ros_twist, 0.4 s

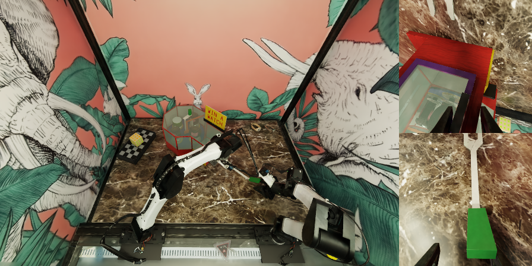R 226 -261 41, 45 58 -68, 76 -65 -6, 54. L 357 -7 130, 51 22 -83, -74 61 -29, 31. Camera -122 58 874, 65 0 -76, 1 -100 1

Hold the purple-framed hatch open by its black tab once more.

right_twist: {linear: {x: -0.011, y: -0.059, z: 0.116}, angular: {x: -0.05, y: -0.09, z: -0.04}}
right_gripper: {position: 0.055}
left_twist: {linear: {x: 0.006, y: 0.008, z: 0.001}, angular: {x: 0.01, y: 0.01, z: 0.03}}
left_gripper: {position: 0.032}
